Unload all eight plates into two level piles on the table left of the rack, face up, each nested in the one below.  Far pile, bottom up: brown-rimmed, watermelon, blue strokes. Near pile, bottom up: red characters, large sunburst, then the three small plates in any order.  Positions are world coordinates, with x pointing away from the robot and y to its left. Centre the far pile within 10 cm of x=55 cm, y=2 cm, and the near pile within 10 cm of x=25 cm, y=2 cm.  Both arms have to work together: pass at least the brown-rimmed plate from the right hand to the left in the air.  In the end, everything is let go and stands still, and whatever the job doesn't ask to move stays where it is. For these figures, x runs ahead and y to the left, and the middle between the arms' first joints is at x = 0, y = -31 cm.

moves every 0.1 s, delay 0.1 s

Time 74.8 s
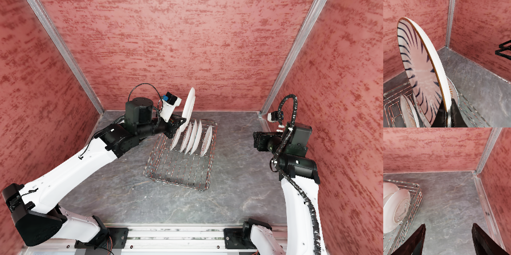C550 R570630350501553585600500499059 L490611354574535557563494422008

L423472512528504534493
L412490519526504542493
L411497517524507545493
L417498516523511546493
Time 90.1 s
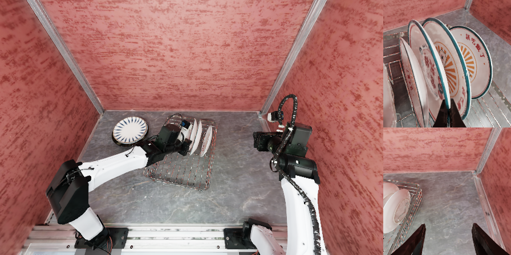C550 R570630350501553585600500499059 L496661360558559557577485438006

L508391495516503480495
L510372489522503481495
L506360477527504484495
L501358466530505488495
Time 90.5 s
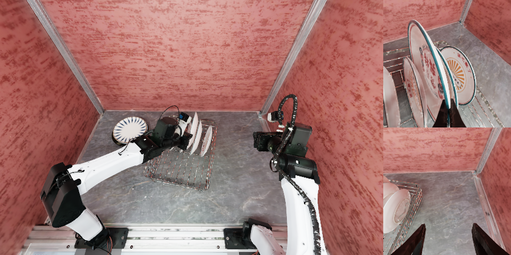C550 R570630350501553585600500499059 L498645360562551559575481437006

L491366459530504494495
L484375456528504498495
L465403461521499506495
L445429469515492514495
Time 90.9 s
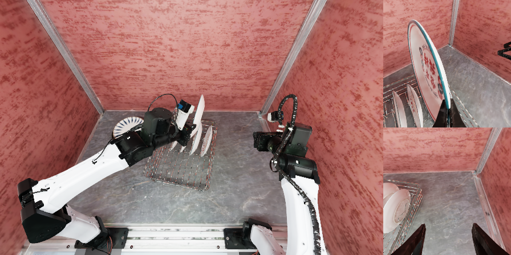C550 R570630350501553585600500499059 L500615349568537564570495429006

L417466479505483524495
L398491485499477532495
L385508487494473538495
L377514486493471541495
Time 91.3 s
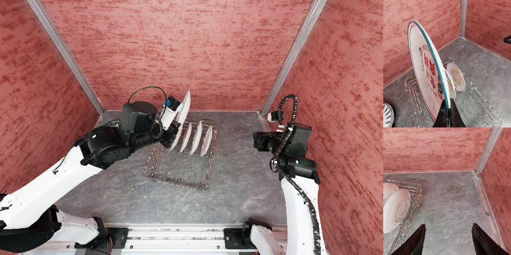C550 R570630350501553585600500499059 L482607341550551570576514436006

L376515484493471542495
L377515480494473542495
L387524478496477539495
L397532476498481536495
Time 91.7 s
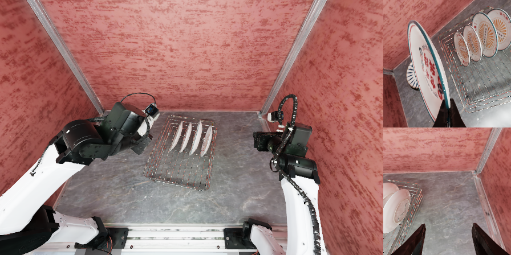C550 R570630350501553585600500499059 L451616338508571570578540451006

L410547476500485533495
L421554478501488531495
L429555483503489529495
L434552487505490528495
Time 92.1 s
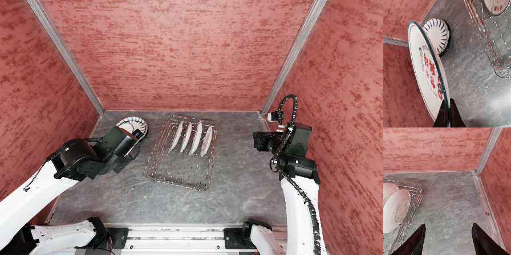C550 R570630350501553585600500499059 L427635328477575562566558453006

L436550490507490528495
L436549490508491528495
L437549490508491529495
L438548490508491529495
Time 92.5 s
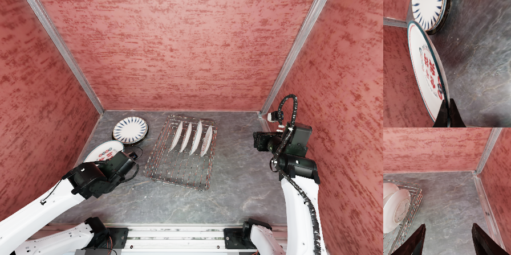C550 R570630350501553585600500499059 L410659322457571556553570452006

L448544494509492526495
L458540498509493522495
L472532504511495516495
L482527508512496512495
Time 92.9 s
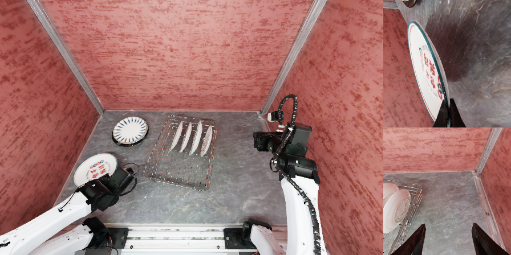C550 R570630350501553585600500499059 L398680317443563553542577452006

L487519509513496509495
L488513508512496508495
L489506505511495506495
L489504502508495505495
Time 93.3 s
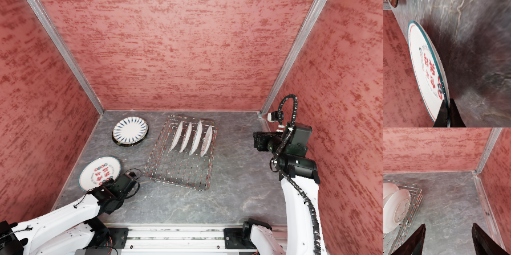C550 R570630350501553585600500499059 L398692319444561555540579453006

L490503498505495503495
L490505494503496501495
L489503493502496501495
L488502492501496502495
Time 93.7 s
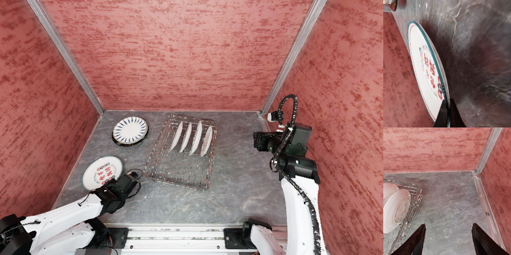C550 R570630350501553585600500499059 L399694320445561557542579456006

L488502492501496503495
L488502491500496504495
L488502491500496504495
L488502491500496504495
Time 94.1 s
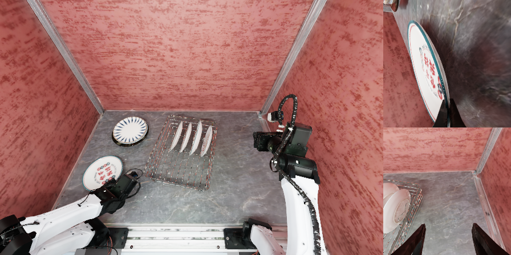C550 R570630350501553585600500499059 L399694321446561557543579456006

L488502491500496504495
L488502491500496504495
L488502491500496504495
L488502491500496504495
L488502491500496504495
L489501492499497504495
L492500494499498503495
L494499495499498502495
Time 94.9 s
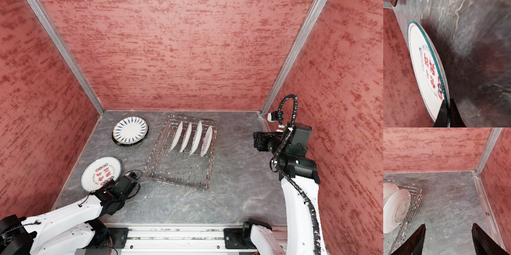C550 R570630350501553585600500499059 L398695320444560557543580458006

L494499495499498502495
L494499495499498502495
L495499496
L495499496
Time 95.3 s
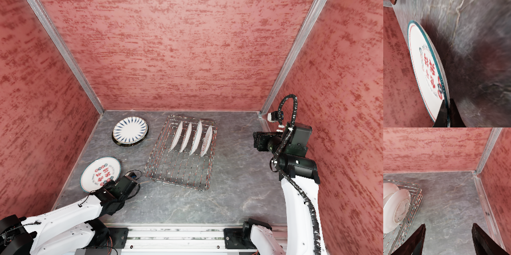C550 R570630350501553585600500499059 L397695319443560557543580458006

L495499497
L495499497
L495499497
L496499497
L496499497
L496499497
L496499497
L498502496497500501514
L501505496496501499511
L500504496496501499509
L501504496496501499500
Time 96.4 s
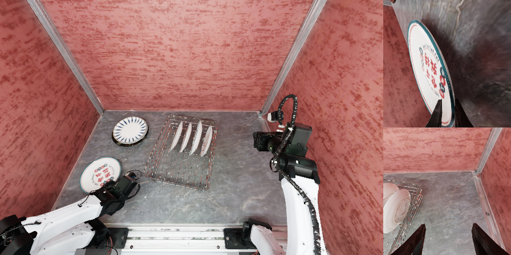C550 R570630350501553585600500499059 L397695319443560556543580459017

L502503494496501499500
L504502493496501499500
L509500488496501499500
L513497485497501499500
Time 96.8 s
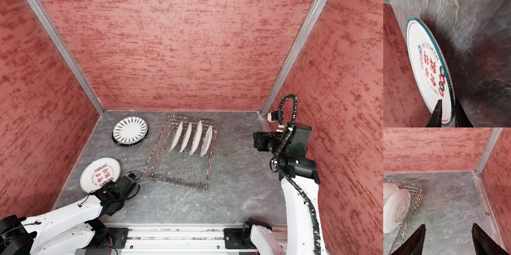C550 R570630350501553585600500499059 L397695318442560555543580458017

L516487483
L513479480497498500500
L515463481497499495500
L517450482497500491500
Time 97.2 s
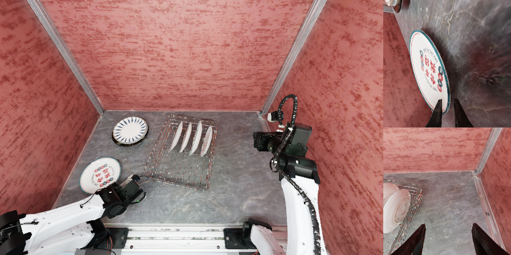C550 R570630350501553585600500499059 L404690316447562558545579457017

L525438487498504480500
L532435490496509472500
L539441494494513469500
L548449498492516468500
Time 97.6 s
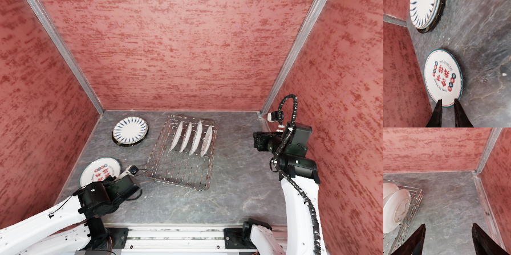C550 R570630350501553585600500499059 L414667317466566567562569463017

L564469507490518470500
L576484515490518470500
L590495524491517469500
L598495530493516466500
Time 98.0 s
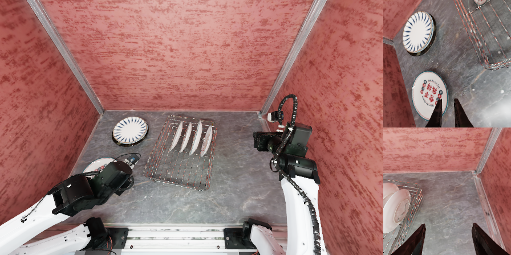C550 R570630350501553585600500499059 L430655320495574567575547454017

L603489535496515462500
L606484537497514459500
L606477538499514457500
L608474539500514457500
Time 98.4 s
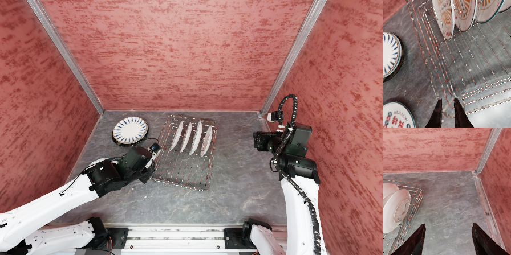C550 R570630350501553585600500499059 L456659331520577561580523445017

L603476537500513460500
L598476535500513462500
L582479533502510469500
L567481531504508475500
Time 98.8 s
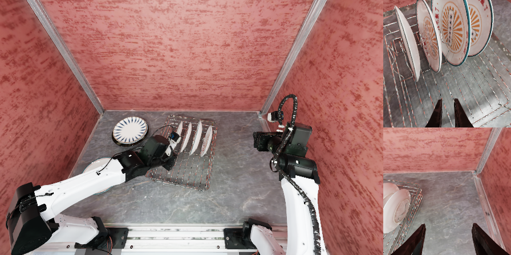C550 R570630350501553585600500499059 L481660343544570557580498440017

L549481525506506481500
L537480520506505485500
L526478512506505488500
L521477507505506490500
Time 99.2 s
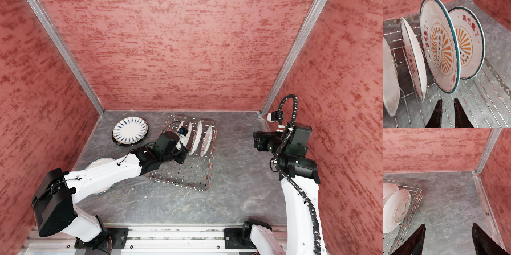C550 R570630350501553585600500499059 L492662350552564557579490440017

L517479503504506492500
L515481502503506493500
L515483501503506493500
L514484501502506493500
